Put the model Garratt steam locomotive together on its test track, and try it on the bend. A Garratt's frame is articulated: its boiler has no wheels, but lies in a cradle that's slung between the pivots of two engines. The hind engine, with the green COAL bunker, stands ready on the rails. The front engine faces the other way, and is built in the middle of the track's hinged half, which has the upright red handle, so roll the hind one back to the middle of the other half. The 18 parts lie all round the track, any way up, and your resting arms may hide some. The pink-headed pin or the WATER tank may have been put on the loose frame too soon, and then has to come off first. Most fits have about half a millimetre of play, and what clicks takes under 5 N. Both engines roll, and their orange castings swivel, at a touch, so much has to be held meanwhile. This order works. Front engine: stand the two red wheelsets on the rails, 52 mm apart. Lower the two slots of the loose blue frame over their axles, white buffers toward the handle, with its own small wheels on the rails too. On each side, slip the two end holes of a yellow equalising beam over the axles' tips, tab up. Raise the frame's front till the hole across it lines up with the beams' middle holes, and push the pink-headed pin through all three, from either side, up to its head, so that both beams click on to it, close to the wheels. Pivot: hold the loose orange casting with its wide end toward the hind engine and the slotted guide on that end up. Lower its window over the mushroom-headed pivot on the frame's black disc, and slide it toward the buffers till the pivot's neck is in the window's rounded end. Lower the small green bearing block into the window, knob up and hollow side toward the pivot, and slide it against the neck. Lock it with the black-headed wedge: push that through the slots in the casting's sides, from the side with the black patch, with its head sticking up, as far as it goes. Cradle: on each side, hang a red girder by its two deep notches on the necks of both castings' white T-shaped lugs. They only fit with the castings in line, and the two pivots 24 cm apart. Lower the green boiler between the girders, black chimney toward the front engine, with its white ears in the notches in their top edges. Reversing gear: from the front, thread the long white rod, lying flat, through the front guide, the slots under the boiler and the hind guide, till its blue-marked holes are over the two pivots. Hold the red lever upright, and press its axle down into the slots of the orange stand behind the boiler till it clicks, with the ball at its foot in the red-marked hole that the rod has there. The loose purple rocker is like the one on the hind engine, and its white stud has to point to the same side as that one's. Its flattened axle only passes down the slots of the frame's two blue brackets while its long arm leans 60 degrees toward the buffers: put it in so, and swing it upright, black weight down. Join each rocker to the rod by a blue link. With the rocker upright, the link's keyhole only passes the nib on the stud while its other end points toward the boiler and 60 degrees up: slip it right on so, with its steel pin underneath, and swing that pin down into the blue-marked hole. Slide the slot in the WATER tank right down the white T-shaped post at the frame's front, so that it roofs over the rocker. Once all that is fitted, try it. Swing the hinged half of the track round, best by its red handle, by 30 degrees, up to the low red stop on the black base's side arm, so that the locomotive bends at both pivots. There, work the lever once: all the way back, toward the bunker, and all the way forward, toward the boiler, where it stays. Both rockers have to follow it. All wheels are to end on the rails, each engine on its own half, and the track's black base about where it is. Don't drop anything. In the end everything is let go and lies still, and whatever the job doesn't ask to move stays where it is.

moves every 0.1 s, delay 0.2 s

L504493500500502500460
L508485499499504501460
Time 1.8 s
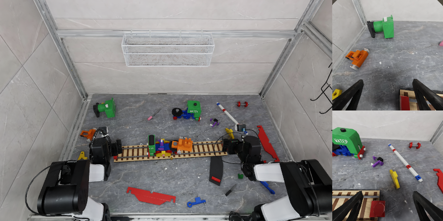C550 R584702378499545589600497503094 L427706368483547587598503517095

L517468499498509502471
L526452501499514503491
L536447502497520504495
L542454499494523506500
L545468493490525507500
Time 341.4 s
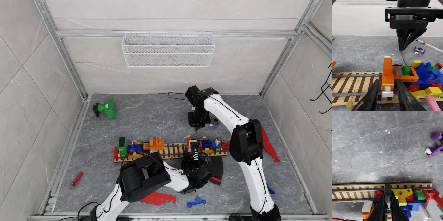C550 R540704389503600506600497503010 L528704357497522598600497504036

R500503499
R500502499
R501502499
R500502499
R501502499
R500502499 L501499500500500500479
R500502499 L501499500500500500479
R500502499 L501499500500500500489
R501502499 L501499500500500500495
R501502499 L501499500500500500495
L500499500500500500495
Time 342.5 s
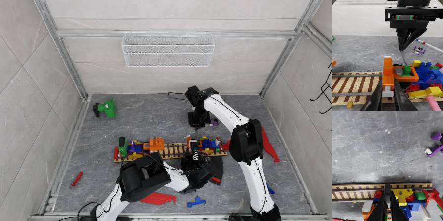C550 R540705389503600506600497503010 L528704357497522598600497504021

L500499501500500500505
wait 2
R501501499499500500500 L500499501500500500490
R502501497498501500500 L499499502
R502501497
R501501497
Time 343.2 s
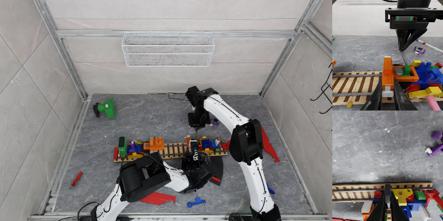C550 R540705388503600506600497503010 L528704357497522598600497504021

R501501498 L499499502
R501501498
R501501498
R501501498
hold
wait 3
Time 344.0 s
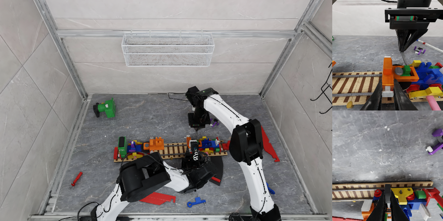C550 R540705388503600504600497503010 L528704358497522597600498504021

hold
hold
hold
hold
hold
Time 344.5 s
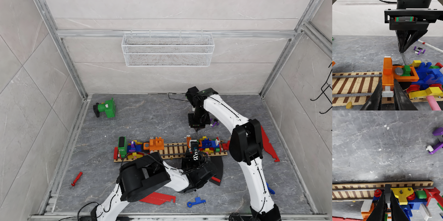C550 R541706387503600504600497503010 L529704358497522597600498504021

R501499502
R502499502
R501499502
R501498502
R501498502
R501498503
R501498503
R501498503
R501497502
R500497502
R500498501
R499498501
hold
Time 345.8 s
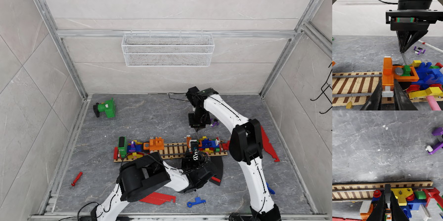C550 R541705388503600504600497502010 L528704358497522597600498504021

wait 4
R498499500
R497499500
R497499500
R498502499
R499503498
R499504498
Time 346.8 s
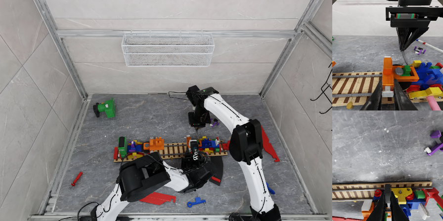C550 R541704389502600505600497502010 L528704358497522597600498504021

R498504498
R499504498
R500503499
hold
hold
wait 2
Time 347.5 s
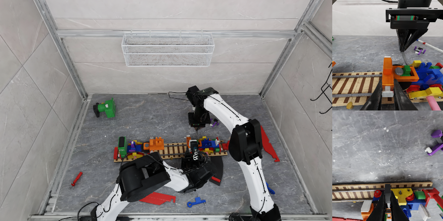C550 R541705388503600504600497502010 L528704358497522597600498504021

R500501496
R500501493498500499500
R500502490497500499500
R499500491497500499500
R498501490497500500500
R498501489496500500500
R498502489
R498502487498501500500
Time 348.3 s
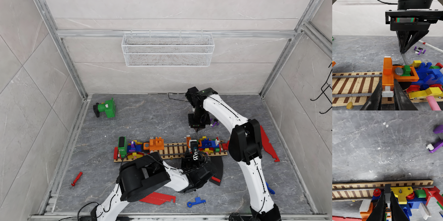C550 R541706387504600502600496502010 L528704358497522597600498504021

R498502484
R498500481
R500500500500500500500
R500500500
hold
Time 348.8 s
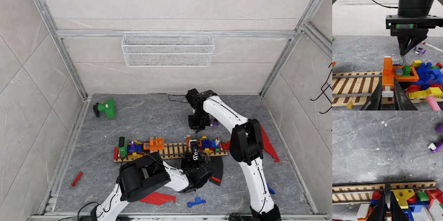C550 R541708387504600503600496501009 L528704358497522597600498504021

R500499498
R500499498
R500498503
R500496508498500501500
R500496509
R498493509498499502500
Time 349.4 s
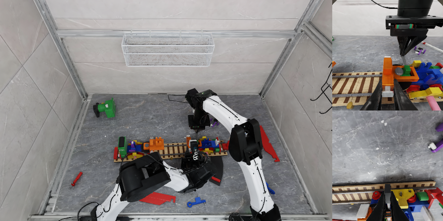C550 R541708387505600501600495501010 L528704358497522597600498504021

R501491507496498502500
R502493503497498501500
R504497495497498500500
R505499487496498499500
R503498487
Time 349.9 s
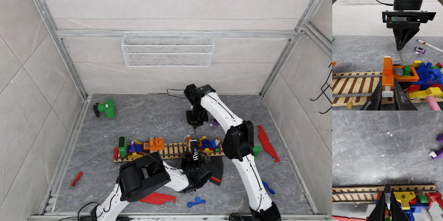C550 R539706391502600499600498501010 L528704358497522597600498504021

R501492493
R500486498503499502500
R499481501505499503500
R500481500504499503500
R500481500504499502500
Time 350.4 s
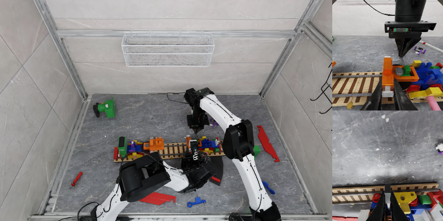C550 R540711387505600494600495502010 L528704358497522597600498504021

R499481500504499502500
R499483500504499502500
R500488500503499502500
R500495501
R499502502
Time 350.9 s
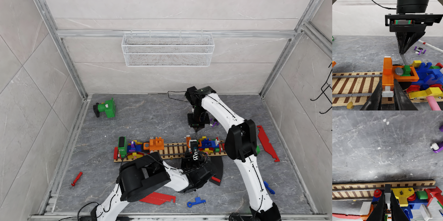C550 R540705387503600497600497502010 L528704358497522597600498504021

R499506502
R500505502
R500505502
R500505501
R500505500
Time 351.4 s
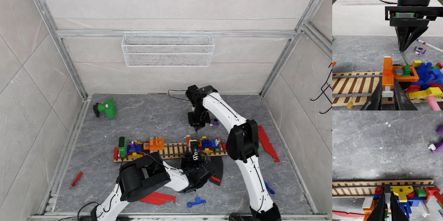C550 R540705387502600499600498503010 L528704358497522597600498504021

R500505500
R500505500
R501505500
R501505500
R501505499
R500504499
R500504499
R500503500
hold
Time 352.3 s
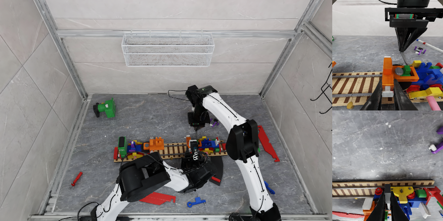C550 R540705387502600498600498503010 L528704358497522597600498504021

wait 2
R500498500
R500498500
R500498499
R500498498
R500498497
R500498496
R500496497
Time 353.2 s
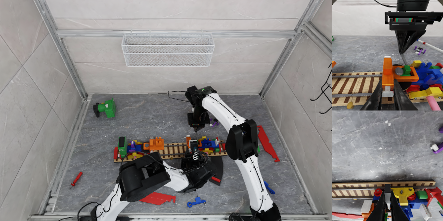C550 R540707387503600497600498503010 L528704358497522597600498504021

R500493496502501501500
R499490495503501501500
R499487495503501502500
R499488494
R499488493
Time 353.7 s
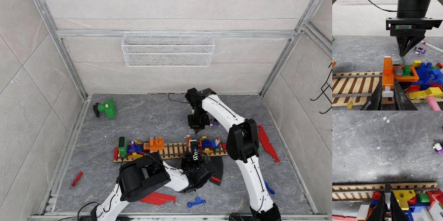C550 R541709387503600498600497503010 L528704358497522597600498504021

R499488492
R500488492
R500489492
R500489492
R500489491
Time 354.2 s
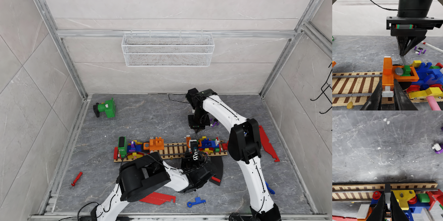C550 R541709387502600500600498503010 L528704358497522597600498504021

R499489491
R499489492
R499490494
R498490495
R498490495
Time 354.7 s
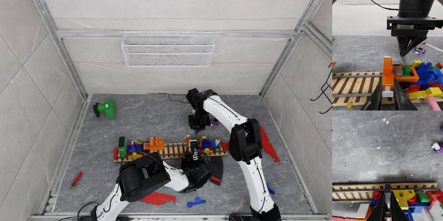C550 R541708386502600500600498502010 L528704358497522597600498504021

R498491495
R498491495
R500500500500500500500
R500500500
hold
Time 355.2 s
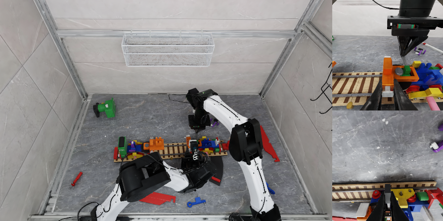C550 R541708386503600501600497502010 L528704358496522598600497504021

hold
R500501503501500500500
R501501506503500500500
R501501506
R499499506
R498497506
R497495507502499500500
R496493507
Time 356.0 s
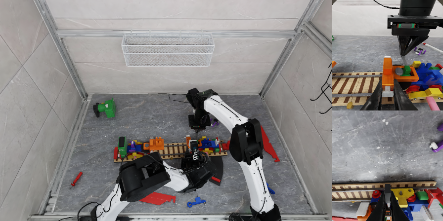C550 R541707386503600501600497502010 L528704358496522598600497504021

R496493507
R496496508
R496500509
R496501509
R496502509
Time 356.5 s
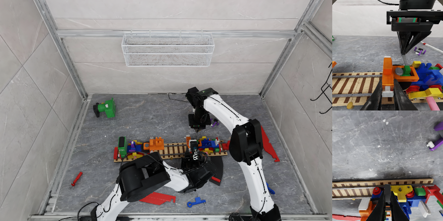C550 R541705386503600501600496502010 L528704358496522598600497504021

R496502510
R497503510
R497504509 L501502499
R498506507 L501502499
R499507506 L501502499
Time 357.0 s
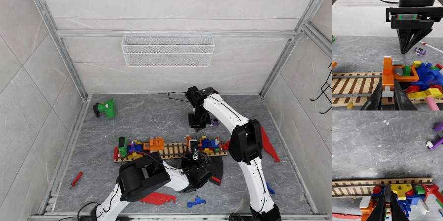C550 R540704386503600502600497502010 L528703358496521598600498505021

R502511504
R504511504
R504511504
R504511503
R504511502
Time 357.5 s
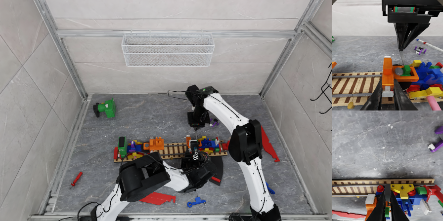C550 R539702387500600503600500503010 L528704358496522597600499504021

R504510501
R503510500
R503510500
R502511500
R503512500
R502512500
R502513499
R502512499
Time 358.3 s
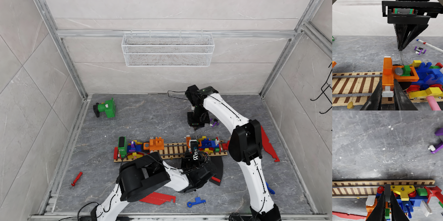C550 R539703387500600504600500503010 L528704358496522597600498504021

R502511498
R503510498
R502509498497500498500
R503508498497500498500
R503508497497500498500
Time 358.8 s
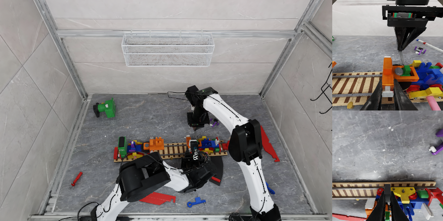C550 R539704388500600504600500503010 L528704358496522597600498504021

R502508497
R502508497497500499500
R502509497497500499500
R502510497
R501511497497499499500
R501512497
R501513497
R501514497
R501514497
R501514496497500499500
R502513496497500499500
R502512496497500499500
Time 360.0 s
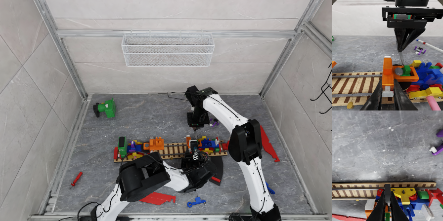C550 R538705388500600504600500503010 L528704358497522597600498504021

R502511495497500499500
R502510495497500498500
R502509495497500498500
R502508495497500499500
R503508495497500499500
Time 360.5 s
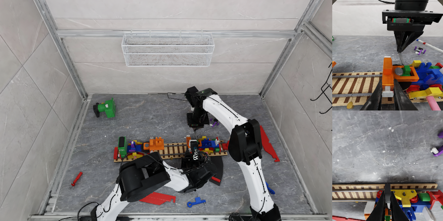C550 R538706388500600505600500503010 L528704358497522597600498504021

R503507496497500498500
R504505496497500498500
R505503497497500497500
R505501498497500497500
R506500498497500496500
R507498499498501496500
R506498499498501497500
R506498498499501497500
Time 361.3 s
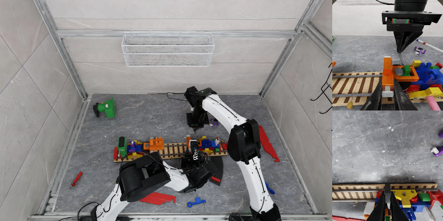C550 R538706388501600503600499503010 L528704358497522597600498504021

R506497498
R506497499
R506497499
R506497499
R505497499
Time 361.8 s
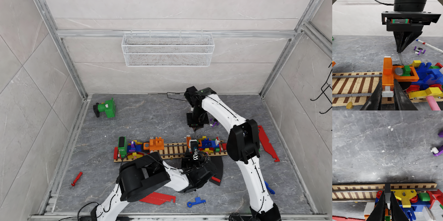C550 R539706388502600503600498503010 L528704358497522597600497504021

R503497499
R501496500
R499493501
R498493502
R497493502
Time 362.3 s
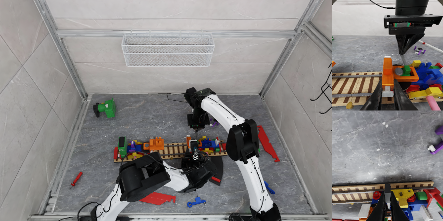C550 R541708388506600501600494503010 L528704358497522597600497504021

R497493502
R497493501
R497494501
R497494501
R497494501
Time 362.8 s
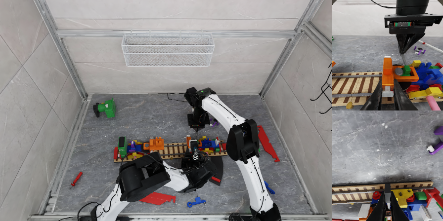C550 R541707388506600501600494502010 L528704358497522597600497504021

R498495501
R498495500
R499496500
R499496500
R499496501
R499497500
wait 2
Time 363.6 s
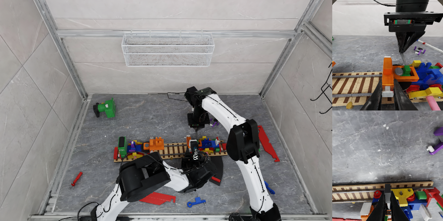C550 R540706388505600502600495502010 L528704358497522597600497504021

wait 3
R500502498499499500500
R500502496498499500500
R500502494497499500500
R501502492496500500500
R501502491496500499500
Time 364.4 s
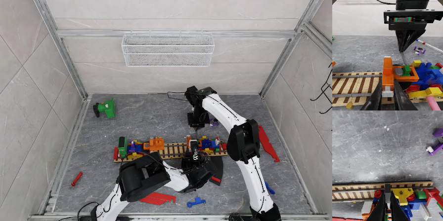C550 R540706388504600502600496502010 L528704358497522597600497504021

R502502490495500499500
R502502489495499499500
R503502489494500499500
R503502490495500499500
R503502492496500499500
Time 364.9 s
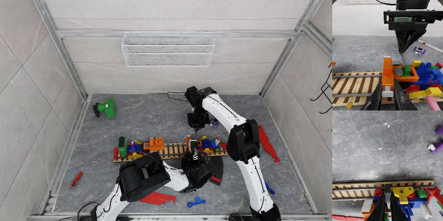C550 R540706387503600500600497502010 L528704358497522597600498504021

R502502493497499499500
R502502493497499499500
R502502493497500499500
R502502494497500499500
R502501495
R501500497
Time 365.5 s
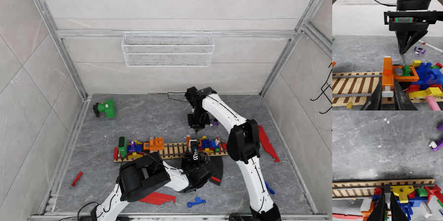C550 R540706385504600498600496502010 L528704358497522597600498504021

R501500498
hold
hold
hold
R499498500501500501500
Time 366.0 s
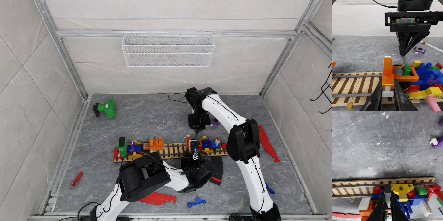C550 R541706385505600497600496502010 L528704358497522597600498504021

R498496499502501503500
R498496496502501502500
R497495497503501502500
R497495497503500501500
R498496495
R498496493
R498496492
